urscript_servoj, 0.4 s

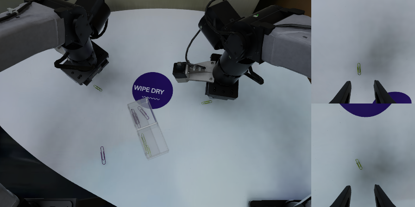R joints 29 104 76 -57 1 -52, 303 -138 81, 7 3 -100, 99 -15 6, 38. L joints -23 111 82 -56 -6 -75, 356 188 65, 11 9 -99, 79 -61 3, 38. Camera 60 13 599, 37 0 -93, 0 -100 0
servoj([0.5107, 1.8136, 1.3312, -1.0019, 0.0198, -0.9077]) # right
rq_move(151) # right
servoj([-0.3944, 1.9420, 1.4258, -0.9801, -0.1119, -1.3138]) # left
rq_move(151) # left

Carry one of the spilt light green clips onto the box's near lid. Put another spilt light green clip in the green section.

servoj([0.5113, 1.8617, 1.3489, -1.0272, 0.0085, -1.1206]) # right
rq_move(150) # right
servoj([-0.3415, 1.9834, 1.4738, -1.0611, 0.0168, -1.3180]) # left
rq_move(150) # left
